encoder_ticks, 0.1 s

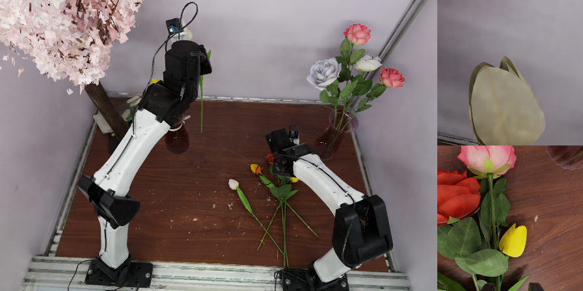R joints 23 95 69 -48 28 29, 351 -246 124, 38 -35 -86, -25 -93 27, 21. L joints -32 114 135 -30 -33 -20, 515 95 481, 99 3 -14, 7 -96 27, 2. Camera -91 4 959, 53 1 -85, 4 -100 1
2304,3129,2831,1502,2361,2382,21,1686,3348,3588,1709,1671,1816,2

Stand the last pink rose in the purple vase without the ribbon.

2318,3159,2852,1439,2326,2394,22,1688,3350,3630,1731,1656,1823,0
